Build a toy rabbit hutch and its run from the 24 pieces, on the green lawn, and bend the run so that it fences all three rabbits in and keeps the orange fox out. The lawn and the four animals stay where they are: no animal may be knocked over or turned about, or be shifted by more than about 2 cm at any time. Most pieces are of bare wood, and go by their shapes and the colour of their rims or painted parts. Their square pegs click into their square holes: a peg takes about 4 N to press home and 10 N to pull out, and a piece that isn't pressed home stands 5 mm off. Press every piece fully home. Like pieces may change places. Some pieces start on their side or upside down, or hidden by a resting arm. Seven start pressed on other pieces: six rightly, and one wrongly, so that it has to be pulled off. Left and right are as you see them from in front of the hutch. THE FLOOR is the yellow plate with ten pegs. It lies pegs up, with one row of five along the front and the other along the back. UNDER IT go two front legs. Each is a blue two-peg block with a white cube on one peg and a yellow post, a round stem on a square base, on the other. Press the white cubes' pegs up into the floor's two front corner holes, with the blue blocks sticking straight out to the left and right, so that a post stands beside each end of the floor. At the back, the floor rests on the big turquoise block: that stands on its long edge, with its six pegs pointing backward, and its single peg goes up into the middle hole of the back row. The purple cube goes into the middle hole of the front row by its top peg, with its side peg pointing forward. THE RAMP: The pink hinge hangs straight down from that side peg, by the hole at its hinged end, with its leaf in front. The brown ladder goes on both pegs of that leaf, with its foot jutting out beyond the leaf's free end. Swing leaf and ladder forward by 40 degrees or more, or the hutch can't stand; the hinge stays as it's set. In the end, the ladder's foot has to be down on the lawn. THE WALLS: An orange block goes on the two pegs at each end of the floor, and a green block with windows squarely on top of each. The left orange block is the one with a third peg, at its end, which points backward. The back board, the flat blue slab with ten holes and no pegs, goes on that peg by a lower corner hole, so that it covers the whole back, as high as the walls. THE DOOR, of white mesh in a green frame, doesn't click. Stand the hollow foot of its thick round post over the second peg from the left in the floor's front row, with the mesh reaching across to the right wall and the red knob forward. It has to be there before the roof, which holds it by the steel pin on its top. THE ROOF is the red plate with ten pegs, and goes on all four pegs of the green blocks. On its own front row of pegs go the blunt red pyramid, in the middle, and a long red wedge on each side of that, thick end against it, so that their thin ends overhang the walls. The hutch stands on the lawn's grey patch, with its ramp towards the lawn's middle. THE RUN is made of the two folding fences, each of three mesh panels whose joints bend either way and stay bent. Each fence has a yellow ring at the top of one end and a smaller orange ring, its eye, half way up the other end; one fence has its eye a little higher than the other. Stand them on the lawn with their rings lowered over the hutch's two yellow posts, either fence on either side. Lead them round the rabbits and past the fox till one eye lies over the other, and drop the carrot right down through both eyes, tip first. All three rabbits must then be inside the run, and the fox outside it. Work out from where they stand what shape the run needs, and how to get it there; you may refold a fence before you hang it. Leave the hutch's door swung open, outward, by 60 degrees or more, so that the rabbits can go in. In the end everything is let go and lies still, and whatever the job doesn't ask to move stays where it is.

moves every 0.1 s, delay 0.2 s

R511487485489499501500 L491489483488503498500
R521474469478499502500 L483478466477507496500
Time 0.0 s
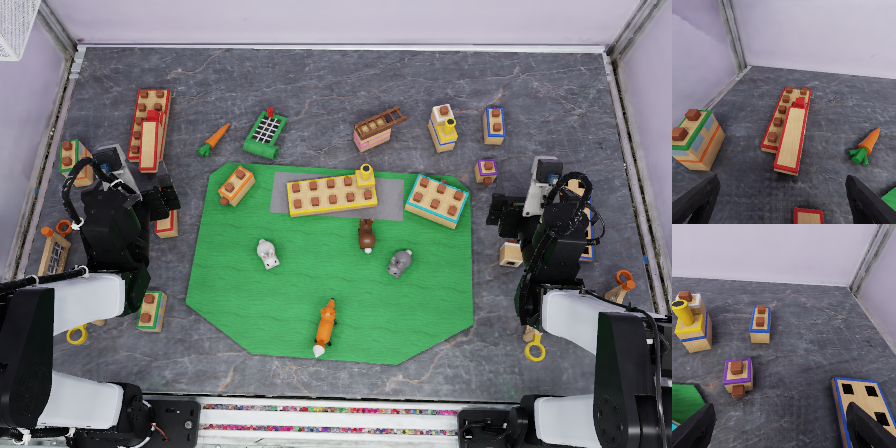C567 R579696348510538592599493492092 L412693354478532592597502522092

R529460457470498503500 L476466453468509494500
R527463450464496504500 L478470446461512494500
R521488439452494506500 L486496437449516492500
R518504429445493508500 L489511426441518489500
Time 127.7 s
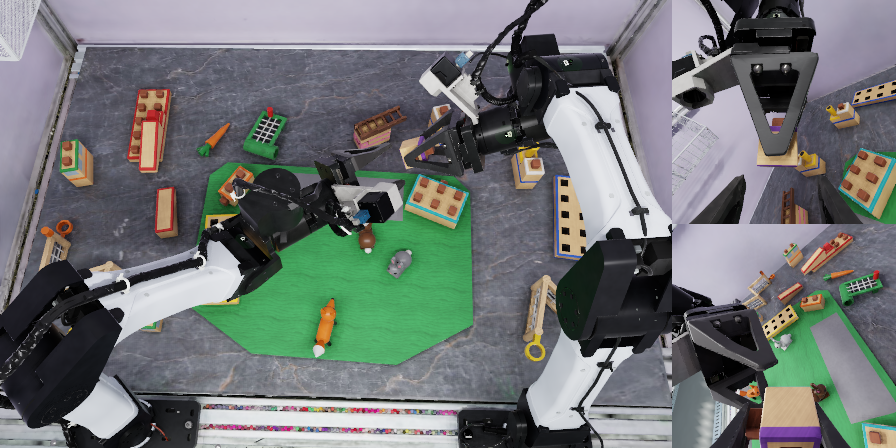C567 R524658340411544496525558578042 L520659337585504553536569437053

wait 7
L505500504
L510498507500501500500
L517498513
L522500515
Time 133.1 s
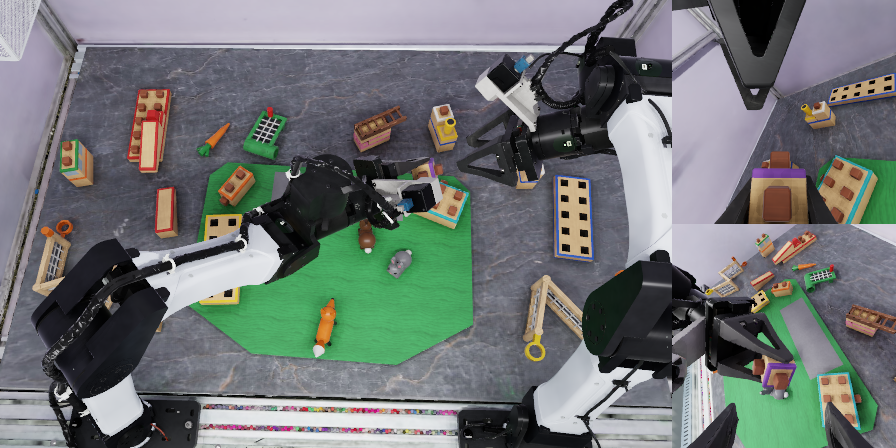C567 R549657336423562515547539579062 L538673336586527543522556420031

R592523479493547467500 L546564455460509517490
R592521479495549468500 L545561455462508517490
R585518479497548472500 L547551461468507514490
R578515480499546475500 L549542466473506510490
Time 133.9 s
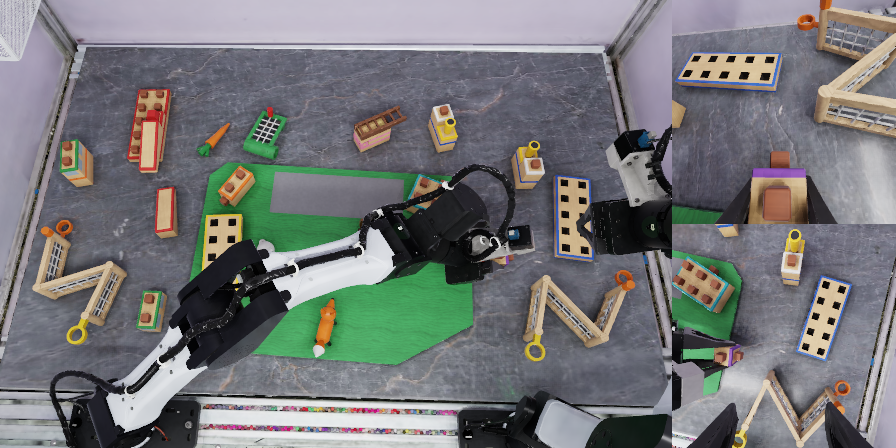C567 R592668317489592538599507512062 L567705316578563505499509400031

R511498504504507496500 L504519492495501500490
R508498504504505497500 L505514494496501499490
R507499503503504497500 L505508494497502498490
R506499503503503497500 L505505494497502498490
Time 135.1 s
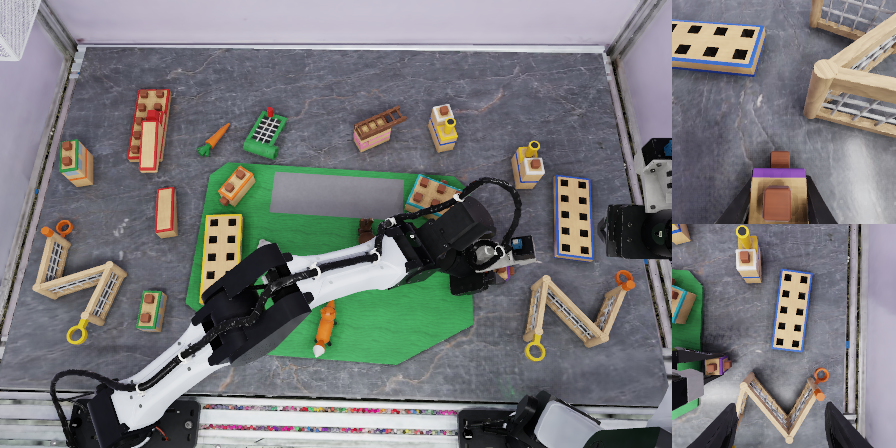C567 R599669316501591541600500498062 L569714313576565500499501400031

hold
hold
hold
hold
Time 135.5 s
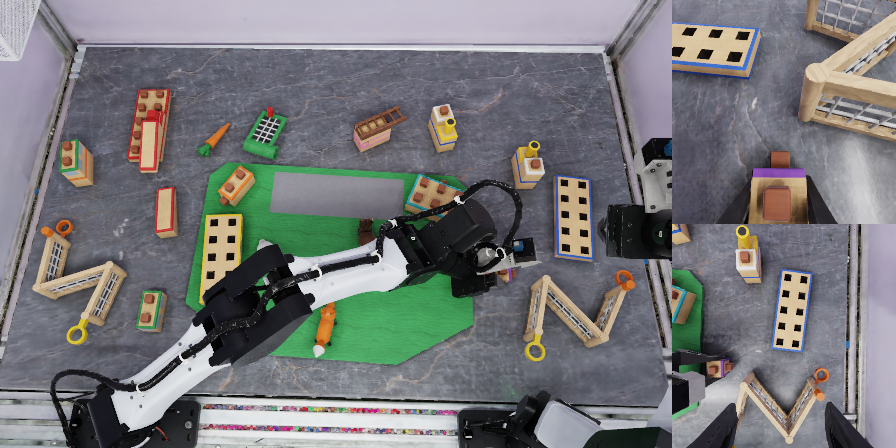C567 R599669316501591541600500498062 L570715312576565499498500400031

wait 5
L499501500500500501522
L499501500500500501522
L499501500500500501520
hold
hold
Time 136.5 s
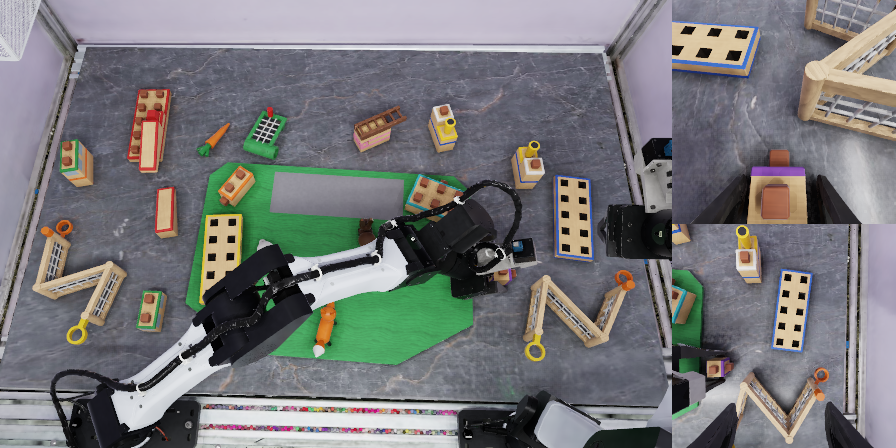C567 R599669316501591541600500498062 L570715312576565498498500400052

hold
L496489501
L491478501
L486469501
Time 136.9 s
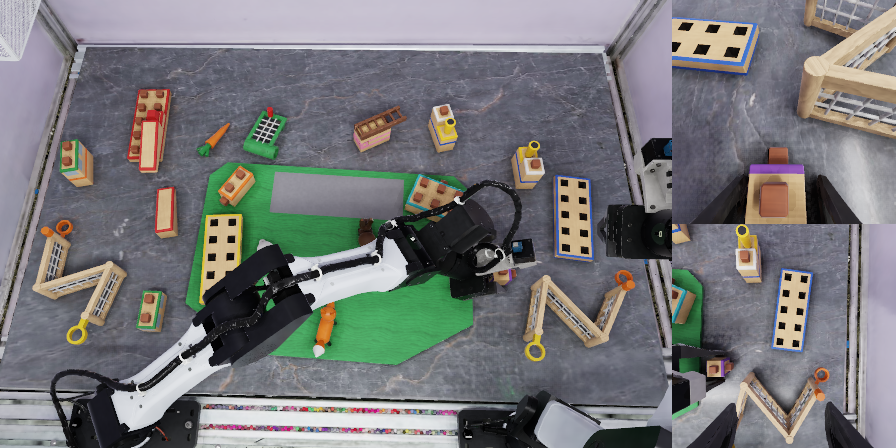C567 R599669316501591541600500498062 L569715312576565498498499400052

L482460499500500500500
L483448507501499498500
L483438518502498496500
L472439536503495495500
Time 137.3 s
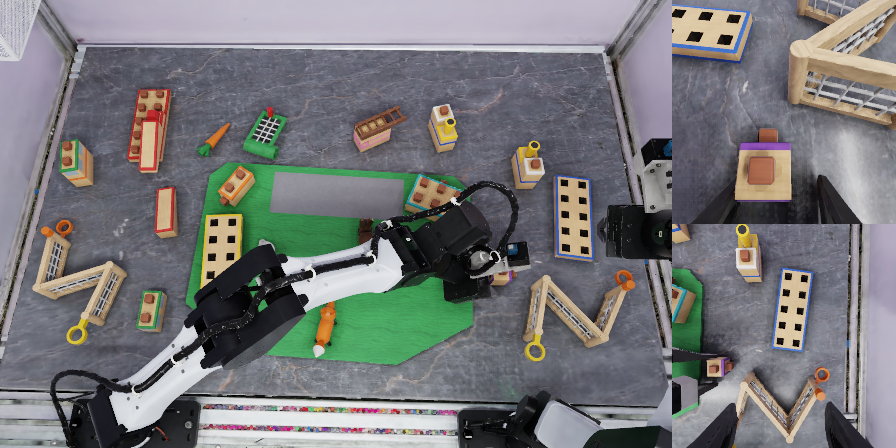C567 R599669316501591540600501498062 L565713309573569497498497400052

L461446548503492496500
L450455556502490496500
L445463559502489497500
L445470557502489497500
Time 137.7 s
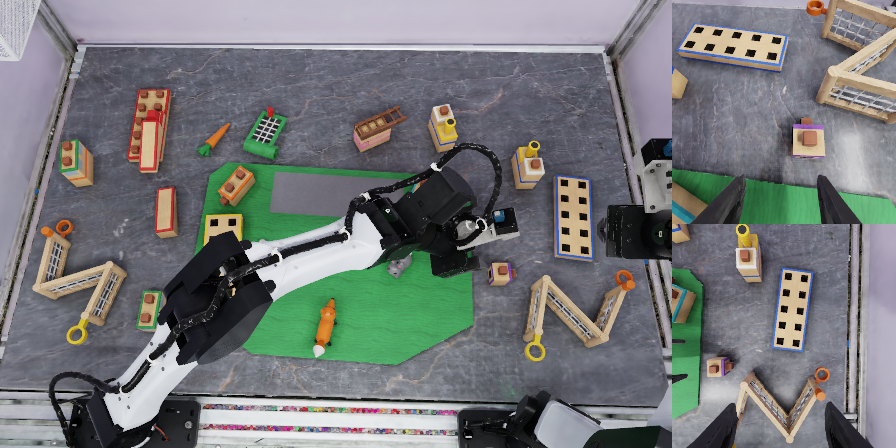C567 R599669316501591540600501498062 L555700324574567505507498400052

L446472556502490497500
L447474554502491497505
L447474555503491497505
L447475555503491496500
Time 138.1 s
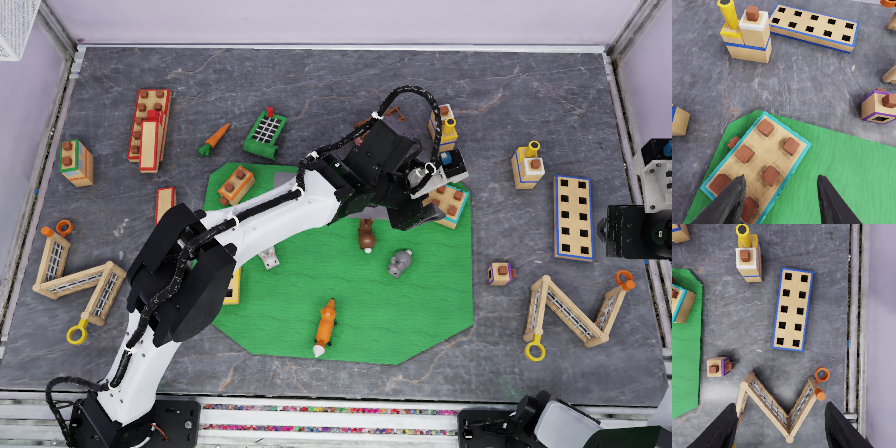C567 R599669316500591540600501498062 L539699342572568514521498402053

L449474557504491496500
L453475555505491496500
L457480554505492496500
L464494544503494497500
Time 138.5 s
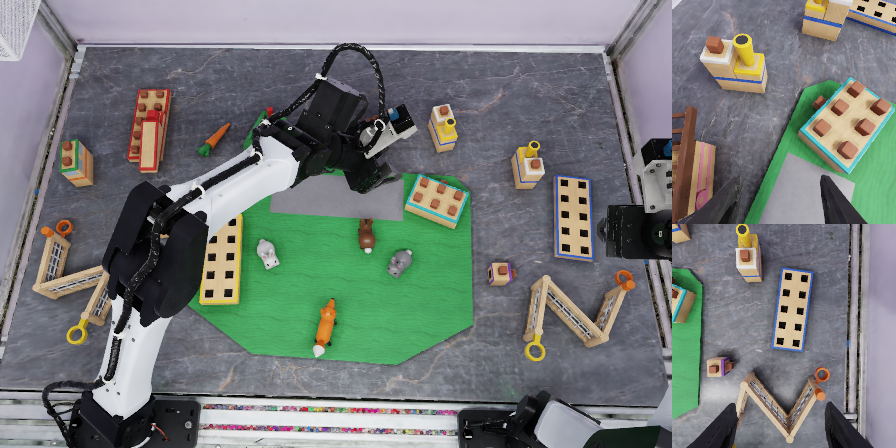C567 R599669316500591540600501498062 L519696364569567525536498407056

L470507536501496498500
L484516522
L497517514
L504506508502501498500
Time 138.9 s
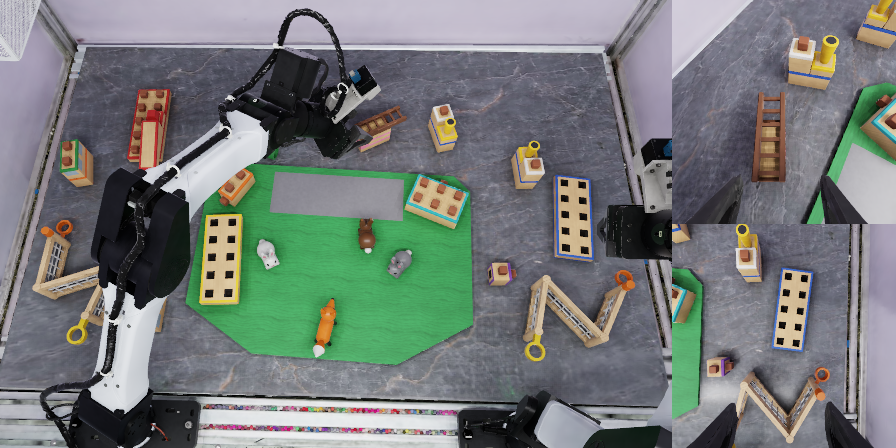C567 R599669316500591540600501498062 L508698377568566532544499410056

L506495508504501497500
L506487508505501497500
L506486507505502497500
L505487507505501497500
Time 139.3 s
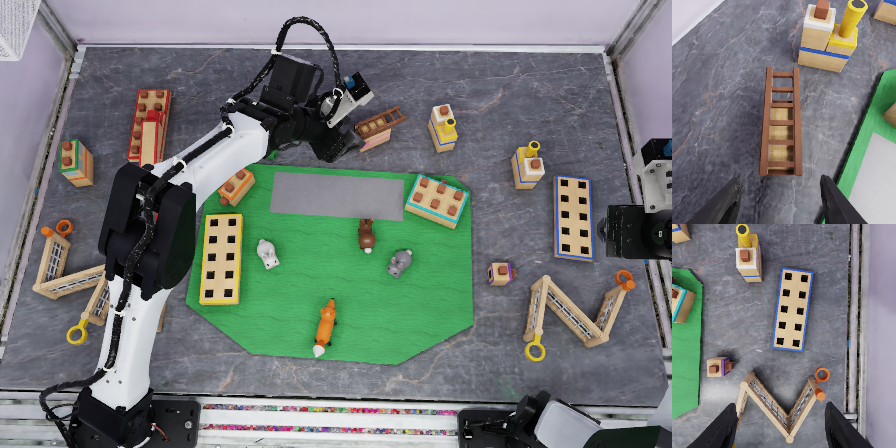C567 R599669316500591540600501498062 L507703378567568531544497410056

L505486507505501497500
L505488505504501497500
L504491503503501498500
L503494502
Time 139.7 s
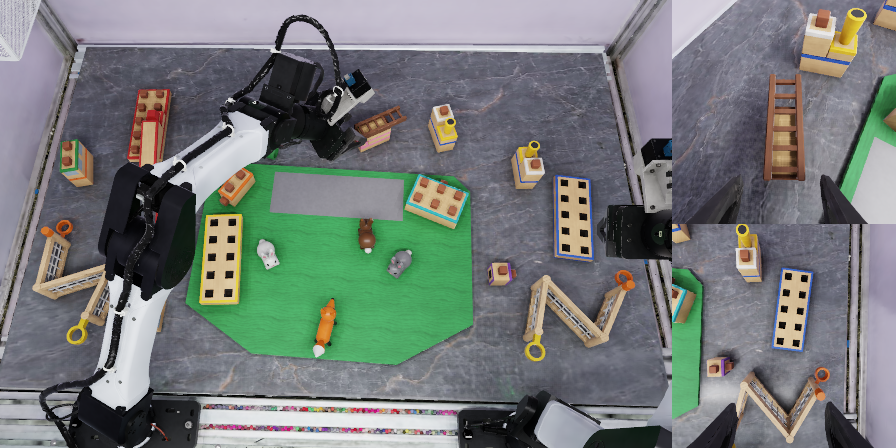C567 R599669316500591540600501498062 L508701379568566532544499410056

L501497500
L501498500
hold
hold
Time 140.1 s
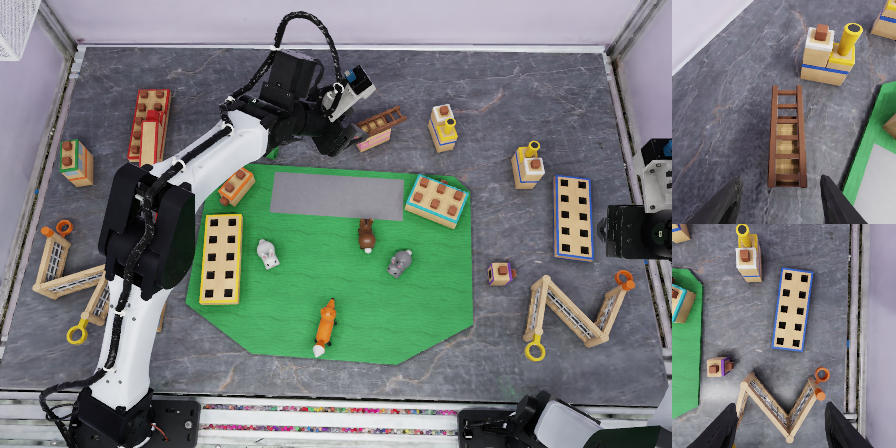C567 R599669316500591540600501498062 L509700379569565533544499410056

L504503500501500499500
L508507501
L510515502
L511525502
L508528503
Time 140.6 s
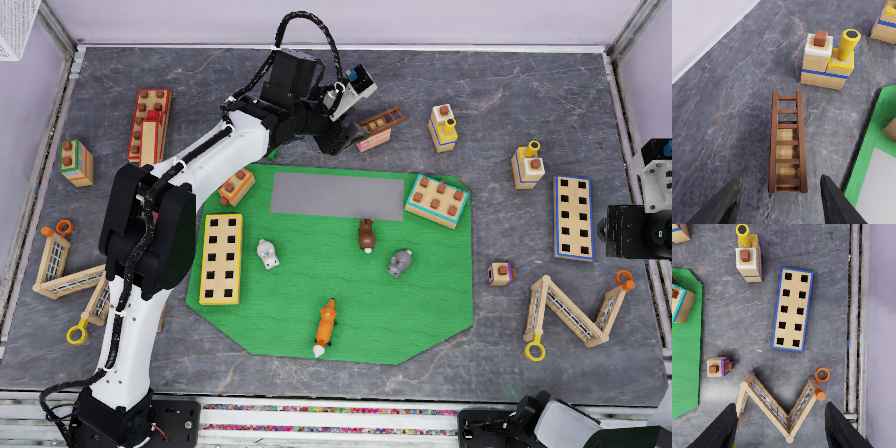C567 R599669316500591540600501498062 L511699380570563534543501410057

L505524503498498500500
L502514503498497500500
L501505504499497500500
L500504503
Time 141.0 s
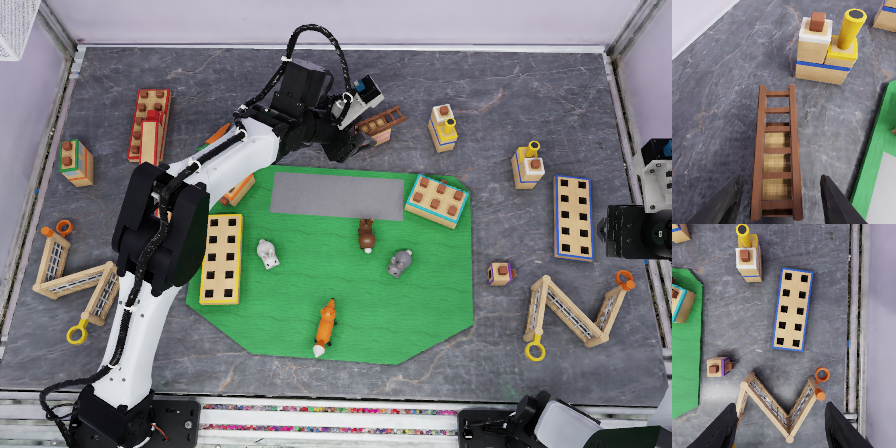C567 R599669316500591540600501498062 L513706380570563533542500409057

L499506502
L498508501498497501500
L498509501498497501500
L498509501
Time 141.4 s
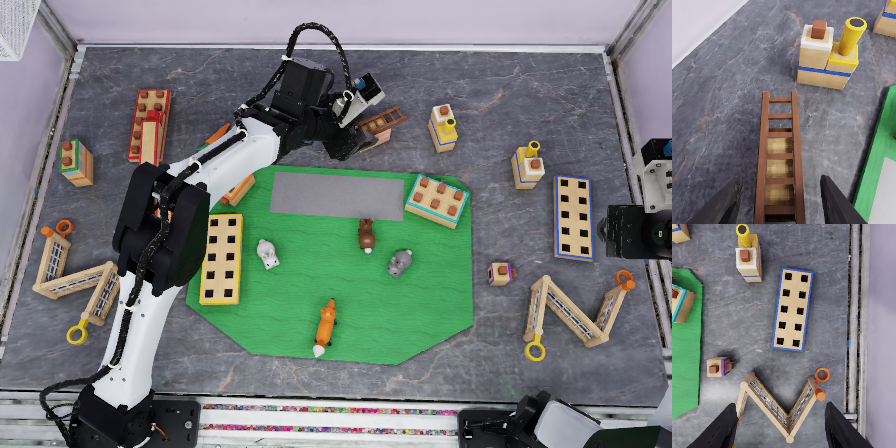C567 R599669316500591540600501498062 L513704380571563533542501409057

L498508500
L498507500
L499503500
L499502499
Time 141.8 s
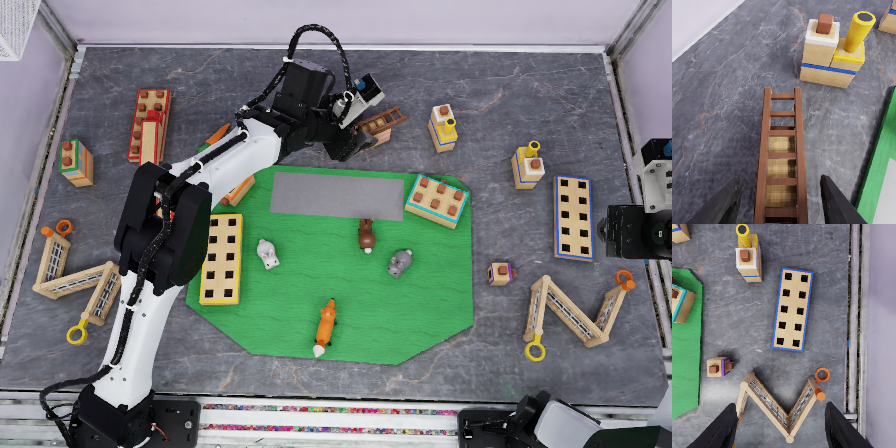C567 R599669316500591540600501498062 L513706381569563534544500410057

L499502499
L500502499
L500502498
L500502499
L499502499
L499502499
L499502499
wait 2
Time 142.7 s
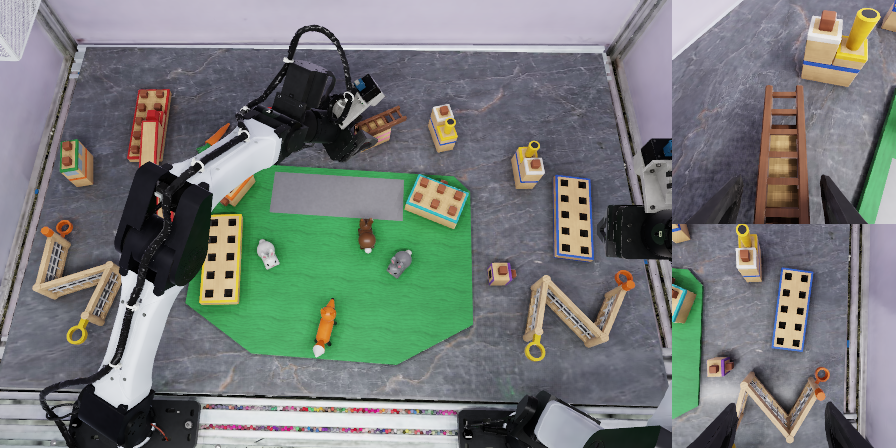C567 R599669316500591540600501498062 L513707381569564534545500410057

hold
L500500500500501500460
L500500500500501500460
L500500500500500500462
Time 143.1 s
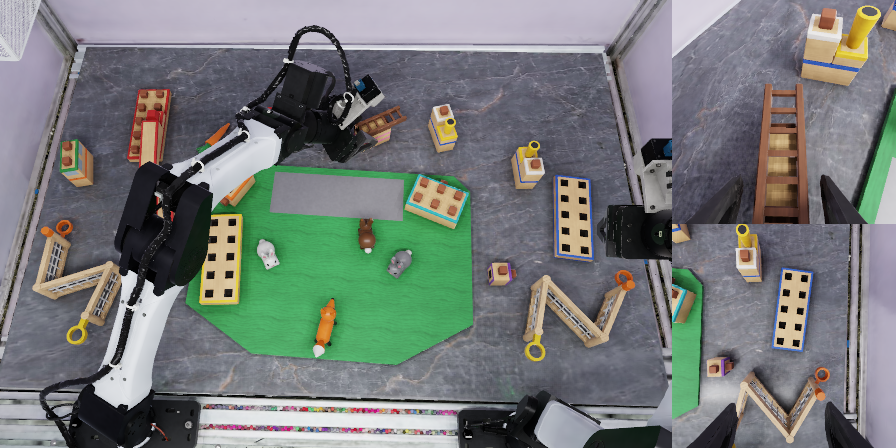C567 R599669316500591540600501498062 L513707381569564534545500410038

L500500500500500500470
L500500500500500500470
L500500500500500500470
hold
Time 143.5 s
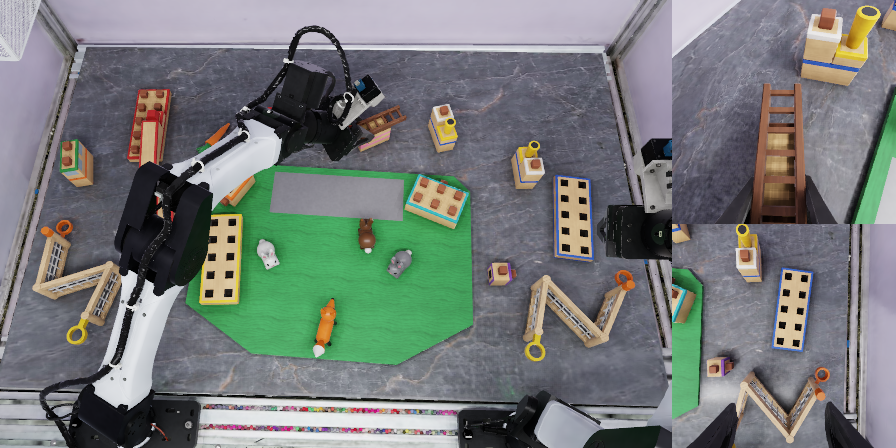C567 R599669316500591540600501498062 L513707381569564534545500410031

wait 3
L499491497498500501490
L498482494496500502490
L507467488497500502490
L516453482498499502490
L532441472500497501490
L545430464502495501490
L555423459505494499490
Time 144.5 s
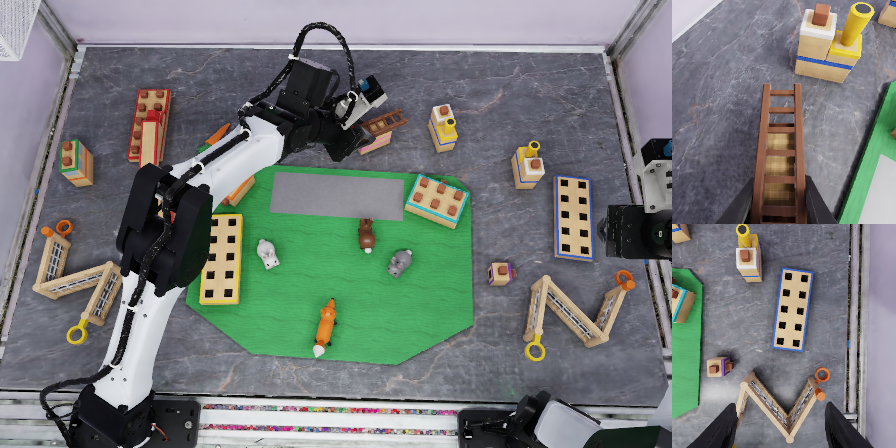C567 R599669316500591540600501498062 L516706376566569530545496411031

L558421459506493497490
L555432458506492497490
L552442458505491497490
L551455456504491497490
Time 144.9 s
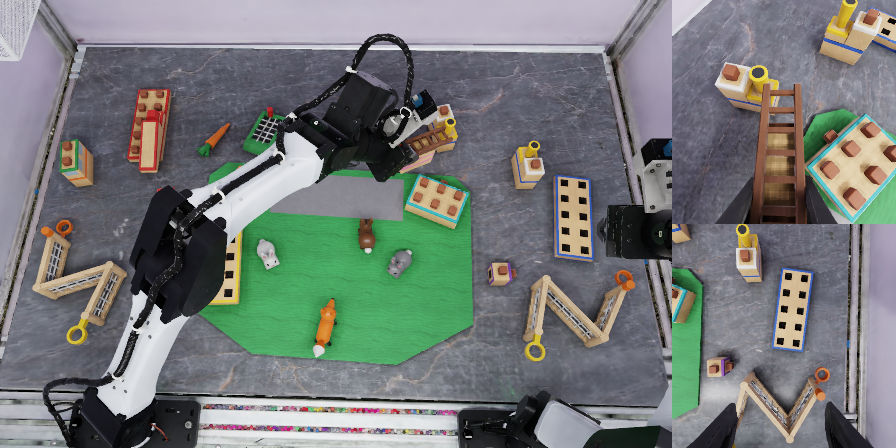C567 R599669316500591540600501498062 L536693358565570531544499410031

L553461454504492496490
L556474456505494493490
L559489457505496491490
L547513471504496492490
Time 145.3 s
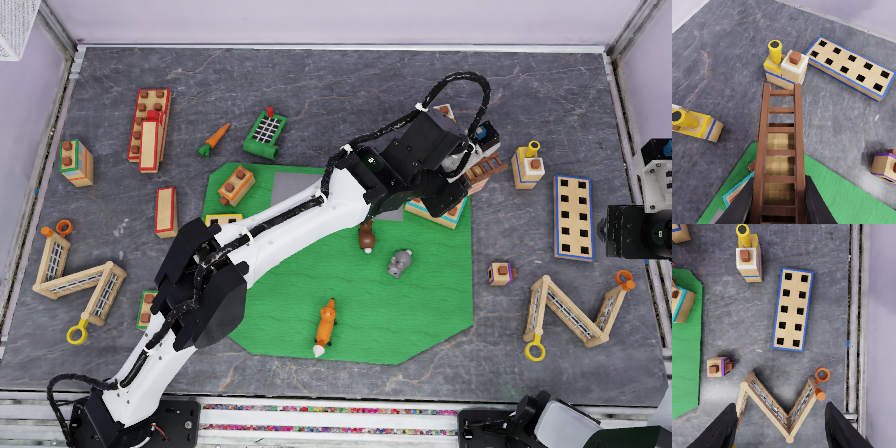C567 R599669316500591540600501498062 L555686339565568533545500411031

L535529484503494493490
L518530498502494495490
L507526507502493496490
L502518510503494496490
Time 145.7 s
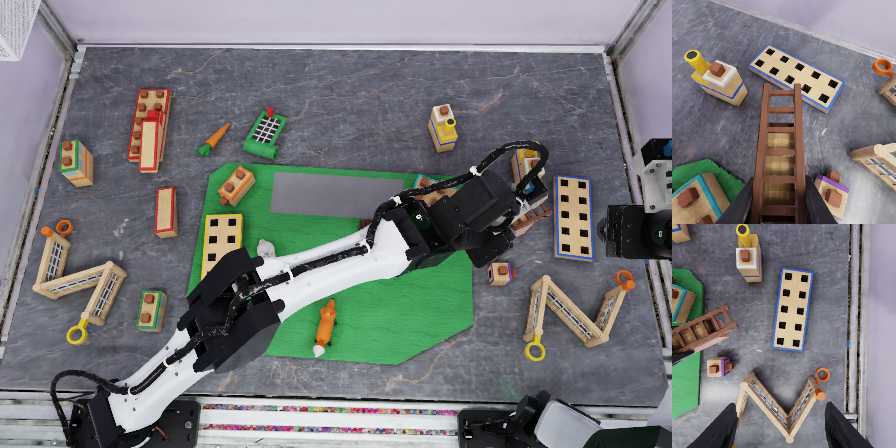C567 R599669316500591540600501498062 L568698325567567531543499410031

L502513509503495496490
L502507509503496496490
L503504509503497495490
L502500508502497496490
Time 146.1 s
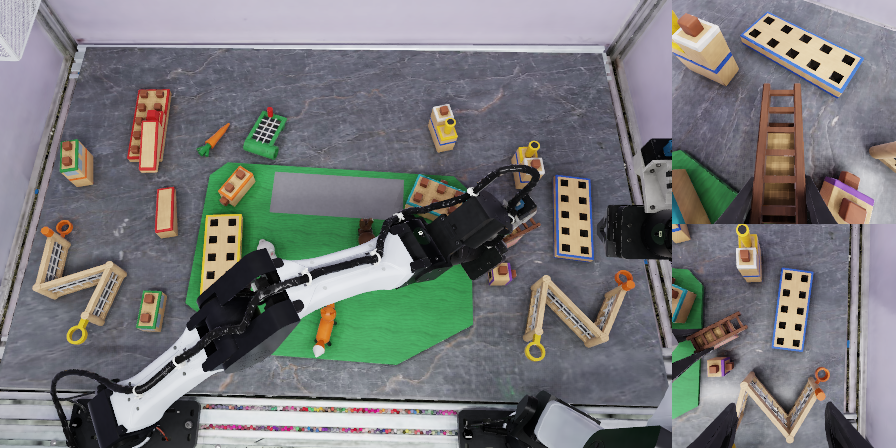C567 R599669316500591540600501498062 L567707326566568533546499411031

L501499507502497497490
L500499506501497498490
L499499506501497499490
L499499506501497499490
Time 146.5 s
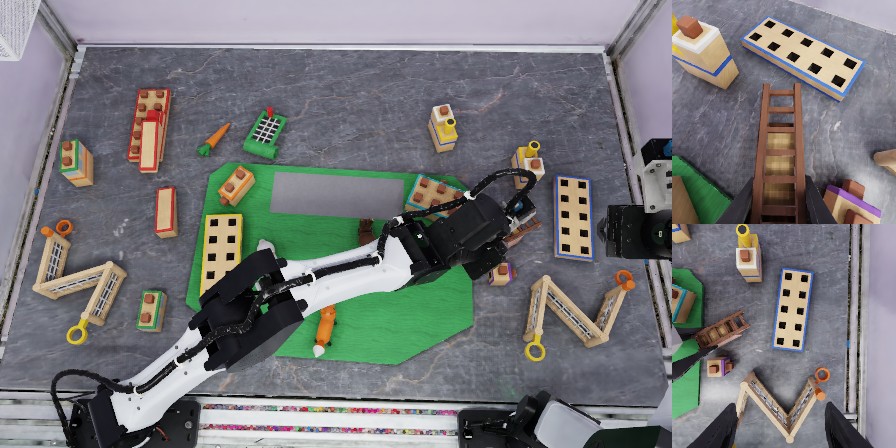C567 R599669316500591540600501498062 L568707326567566534546499411031

L499499506501497499490
L499499505
L499499503
L499499502
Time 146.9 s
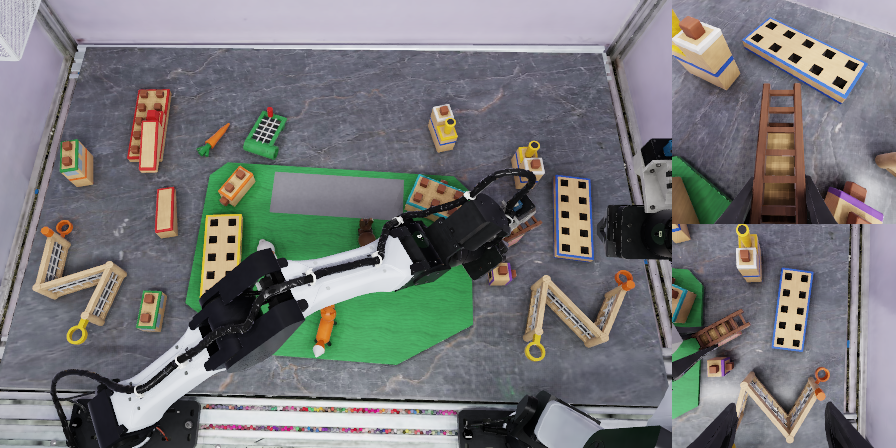C567 R599669316500591540600501498062 L568707327567565535547499412031

L499498502
L499498501
hold
hold
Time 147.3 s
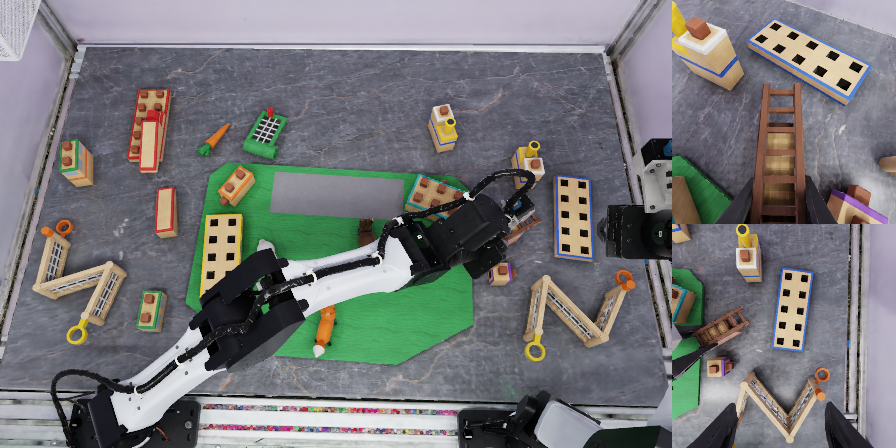C567 R599669316500591540600501498062 L568707327567565536548499412031

hold
L500499500500500500506
hold
hold
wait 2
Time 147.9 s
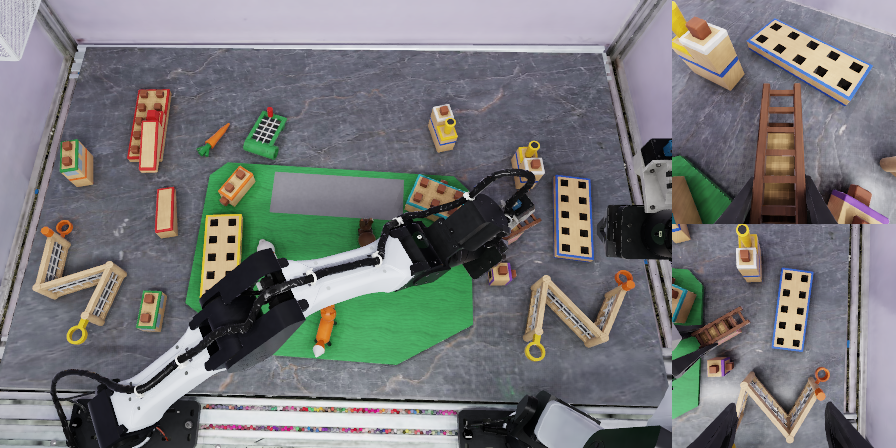C567 R599669316500591540600501498062 L568707327567565536548499412031

L500499500500500500522
L500499500500500500522
L500499500500500500513
hold
hold
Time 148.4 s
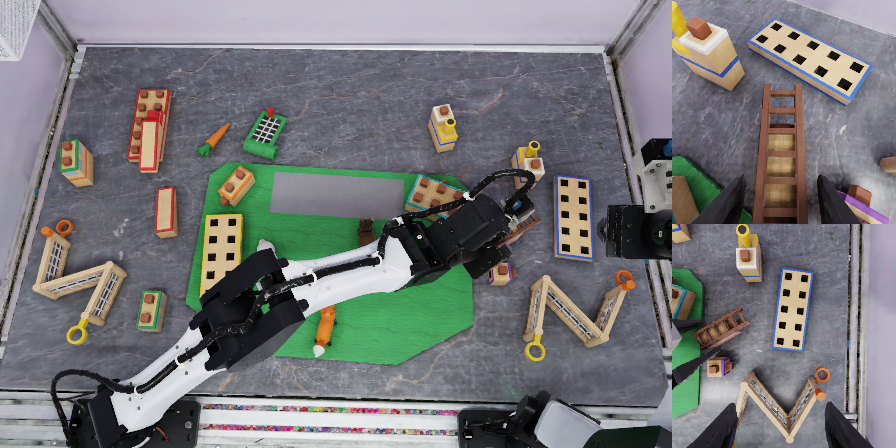C567 R599669316500591540600501498062 L568707327567565536548499412052

hold
L495488497
L491477495
L484469493
L480455493501499499500
R487506506498493499500 L463450497502494499500
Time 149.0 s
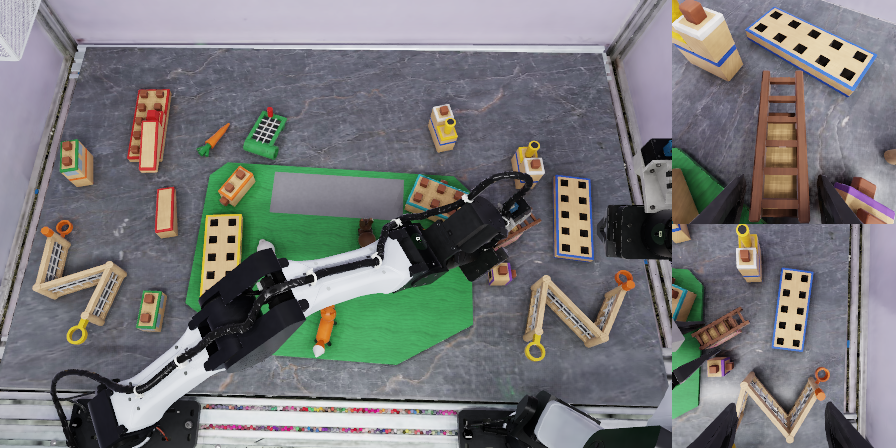C567 R599669316500591540600501498062 L565709326564568535548500412052

R474512512495487497500 L448454500503489501500
R456521521492478496508 L430462500501486504500
R448527526490473493508 L422466500500484504500
R446530529490470491509 L416470497498483506500
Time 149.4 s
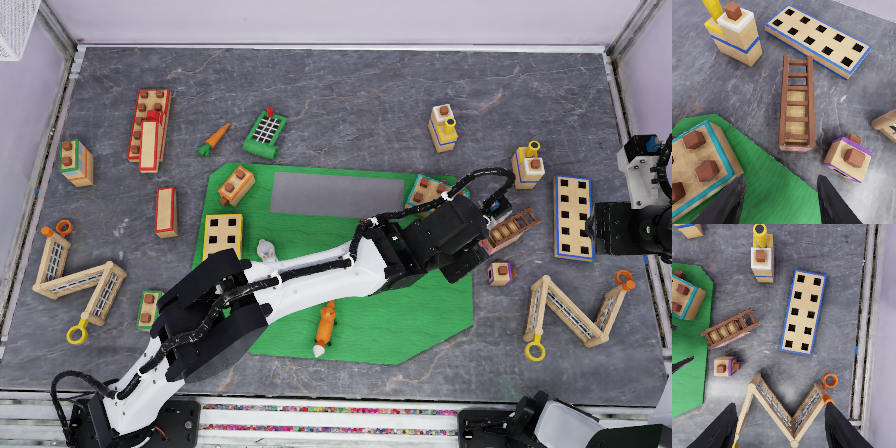C567 R591672320495593537599501510065 L550699324559570540554502416052

R446528531491469490505 L413473494497483507500
R447525534493467489508 L412476493496484508500
R447524535494466489506 L409480491495484509500
R447525532494465488508 L408483490494483509500
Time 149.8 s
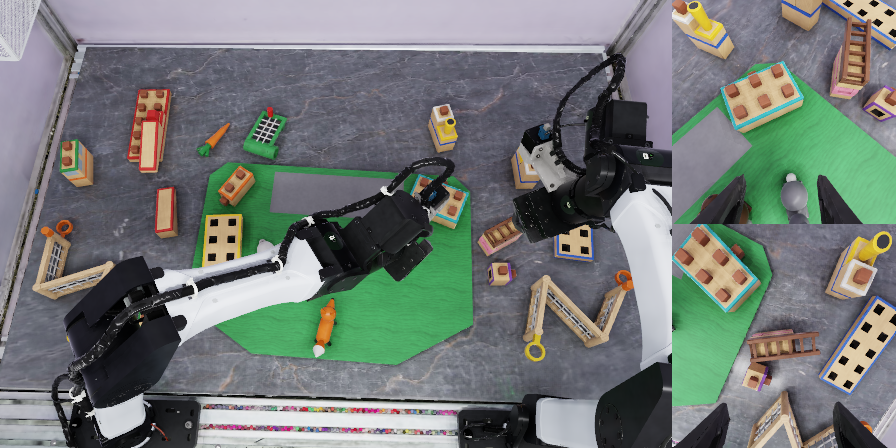C567 R570683329488597520590501545076 L523692324547575547567504426052

R447526529493464488505 L407484488493483509500
R450526525492465487507 L408485486492484508500
R454526521490467487505 L407486485492484508500
R462523517492473488506 L409487484491485507500
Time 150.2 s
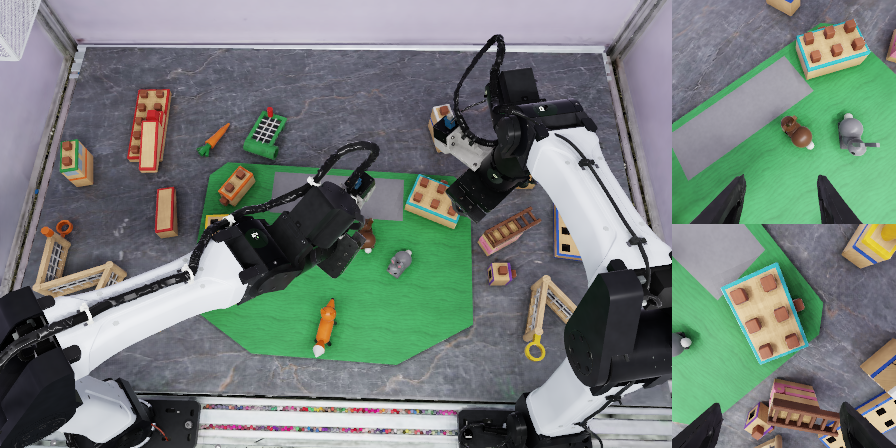C567 R549691343490599510567499575085 L495686323533580550579506439052

R469519515494478489500 L411489482490486506500
R485518506495485491500 L416489480489488505500
R496518501496490493500 L419490478488491504500
R505515495496494494500 L423491477489493502500
